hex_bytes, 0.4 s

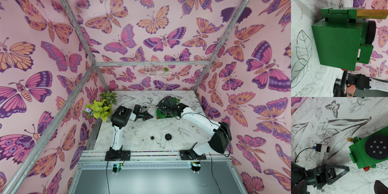R 136 691 448, -31 78 55, 82 51 -27, 91. L 65 839 443, 97 26 -1, 26 -97 0, 0. Camera 889, 0 76 65, 100 0 0

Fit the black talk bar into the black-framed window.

A0F7CB7DE84B83F5E90018057FF8037FE805807FFF
